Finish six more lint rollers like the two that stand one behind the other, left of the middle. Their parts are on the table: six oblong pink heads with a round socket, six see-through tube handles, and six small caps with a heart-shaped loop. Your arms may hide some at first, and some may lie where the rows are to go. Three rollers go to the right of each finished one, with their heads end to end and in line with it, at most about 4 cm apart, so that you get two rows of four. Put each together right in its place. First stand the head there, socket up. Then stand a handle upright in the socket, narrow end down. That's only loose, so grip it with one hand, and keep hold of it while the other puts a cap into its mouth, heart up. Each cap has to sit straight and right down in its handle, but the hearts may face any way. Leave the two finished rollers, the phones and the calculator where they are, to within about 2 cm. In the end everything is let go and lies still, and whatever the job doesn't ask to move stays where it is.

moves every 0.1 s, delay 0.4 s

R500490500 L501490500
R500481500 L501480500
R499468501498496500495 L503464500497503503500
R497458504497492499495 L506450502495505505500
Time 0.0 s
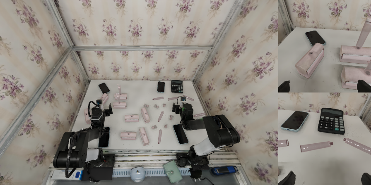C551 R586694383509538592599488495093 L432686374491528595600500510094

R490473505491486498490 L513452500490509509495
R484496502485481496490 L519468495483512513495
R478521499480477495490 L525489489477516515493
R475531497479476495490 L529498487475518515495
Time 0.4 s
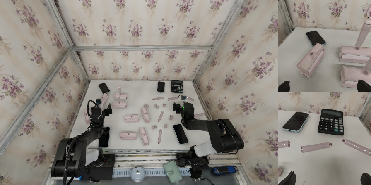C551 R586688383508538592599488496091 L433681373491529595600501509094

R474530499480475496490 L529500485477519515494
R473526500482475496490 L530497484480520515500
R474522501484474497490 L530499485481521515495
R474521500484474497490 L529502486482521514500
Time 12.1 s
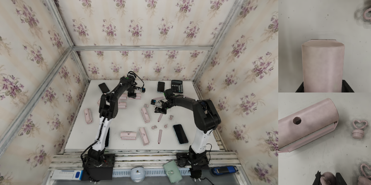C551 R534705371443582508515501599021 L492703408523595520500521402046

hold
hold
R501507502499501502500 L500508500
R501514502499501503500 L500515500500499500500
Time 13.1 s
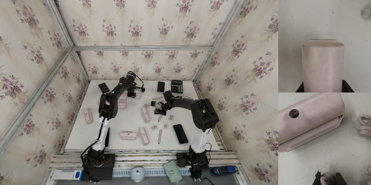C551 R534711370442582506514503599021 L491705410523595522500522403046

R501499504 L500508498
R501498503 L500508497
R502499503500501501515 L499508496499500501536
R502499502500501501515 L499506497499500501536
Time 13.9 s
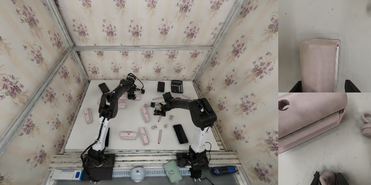C551 R533714371441580507514502599030 L491710410523595523500524403070

R520473497 L500498502
R521463498502499497500 L501480504504500499500
R520457499504498495500 L502463505507500497500
R523456509506496489500 L502457506508500497500
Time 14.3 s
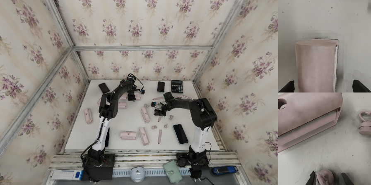C551 R535714372440580507516503599035 L491711410523595523500523403081

R528458519507496484500 L503451506509500497500
R524470518506496484500 L502453506509500497500
R527481519505495480500 L503452505509500497500
R531491520503494476500 L504452504509500496500
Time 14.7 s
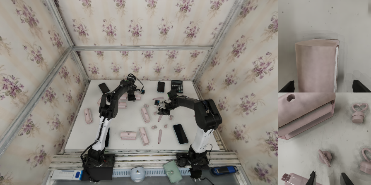C551 R541707371442581507517504598035 L491711411523595523500524403081

R528496518501495478500 L504456503508500497500
R533499521501494476505 L502452495505500497500
R537501520500493473505 L500449486501500498500
R532500516500494477500 L500453487
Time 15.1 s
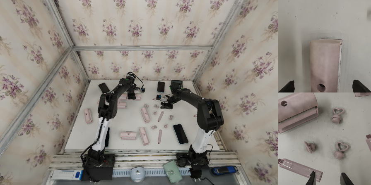C551 R545697378449585512515495599035 L491705411524593526500527404081

R532500514500493478500 L499455476500500498500
R532500511499493478500 L498460464498499498500
R533499516499492477500 L497466455496499499500
R534499517499492477500 L499471451496500499495
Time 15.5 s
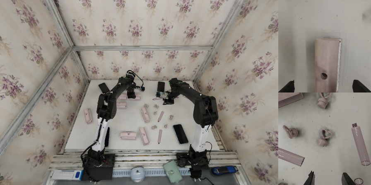C551 R552696389466593512508490599039 L491699410524593528501528404081

R536499515498491476500 L501478450496500499495
R537499514497491476500 L500484448495500499495
R537501514496491476500 L499484451496500498495
R537504512495491476500 L498484453497500497500
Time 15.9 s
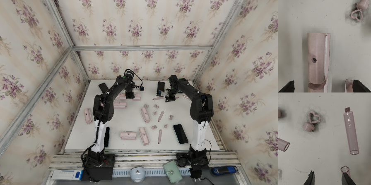C551 R558697395480597512500488599039 L489691402524594525501526403080

R537505511495491477500 L498484453498500497500
R530502503495492481500 L502484467499500497500
R527502502495493483500 L503485467499501496500
R526502503495493483500 L502489464498500496500
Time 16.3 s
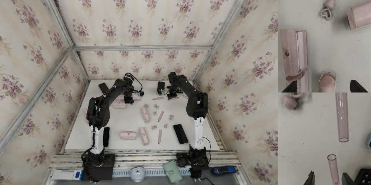C551 R565699403496599512491488599039 L487690386522596518500519402073

R526504508496493482500 L499493452496500497500
R523504503496494485500 L502489464498501497500
R522503499495495486500 L504488466498501496495
R521501499495495487500 L502492463497501496495
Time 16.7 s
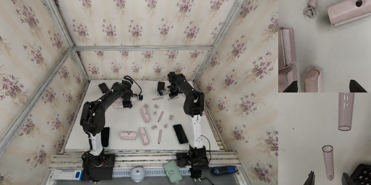C551 R570702407508599509484492598039 L485688375522596516500516401072

R521500503496495487500 L499497451495500497500
R519500500496496488500 L501494462496500497500
R516499495496496490500 L502493464497500497500
R514496492496497491500 L501496461496500497500
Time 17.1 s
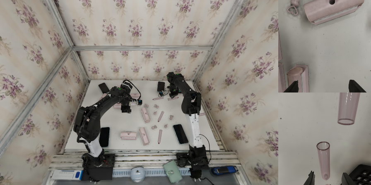C551 R574705410515599508480495598039 L484688364522597513500514401069

R512493493497497492500 L498500451494501498500
R512493493497498492500 L500497462495501497500
R511493493497498493500 L499498463495500497500
R510494494498498494500 L498502459494500498500
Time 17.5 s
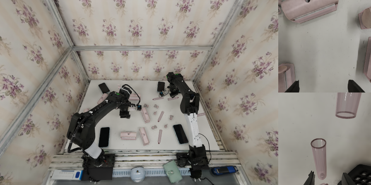C551 R576707412519598507477497597039 L483689353522597511499511401067

R507494497499499496500 L497506452493500498500
R504495499 L499501465495500498500
R502495499 L499502471495500498500
R500496501 L499505474495500498500
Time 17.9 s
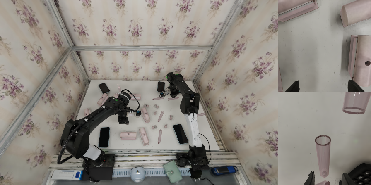C551 R577707411522597506476500597039 L481690342522597507499508400067

R499496502 L499509472495500498500
R499496502 L500506475496500498500
R499496502 L502501483497500497500
R499497502 L503501487498500497500
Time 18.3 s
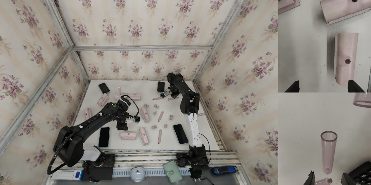C551 R579707410526597504475503597039 L480692332522597504498505400067

R499497502 L503503488498500497500
R499498501 L502504487497501498500
L502504487497501498500
L502503488498500498500
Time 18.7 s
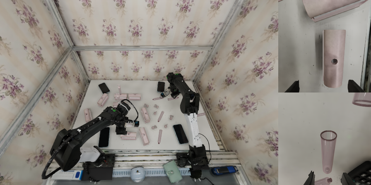C551 R579706410526597505475502597039 L479695327522598501498502400067

L502503488498500497500
L503500490498500497500
L503498493498500497500
L503497494
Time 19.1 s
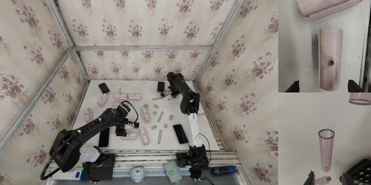C551 R579706410526597505475501597039 L479697325521598500497501400067

L503497493
L503497493
L502497493
L502498494
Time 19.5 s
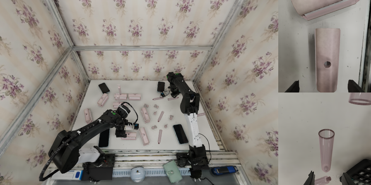C551 R579706410526597505475501597039 L479698324522598500498501400067

L501499495
L499500495
L498501496
L498501498
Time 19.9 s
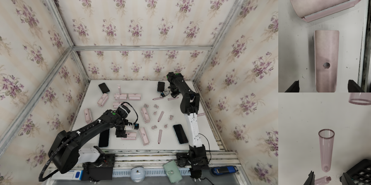C551 R579706410526597505475501597039 L479698323524597500498500400067

hold
hold
hold
R503508500500500499500 L502507501
